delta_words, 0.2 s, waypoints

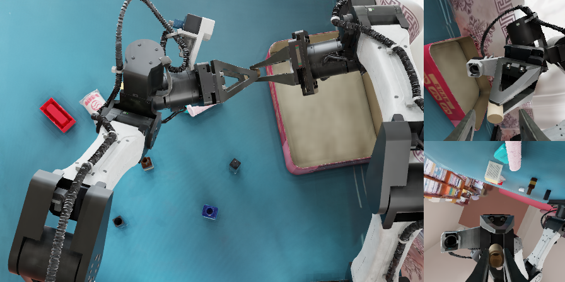R 77 884 325, -94 33 -9, 19 31 -93, 16. L 55 883 316, 96 18 23, 24 -94 -25, 49. Camera 1058, 0 97 23, 100 0 0

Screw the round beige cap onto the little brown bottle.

R right 0 tipaway 0 close 16 L left 2 up 1 away 5 tipaway 1 ccw 1 close 8
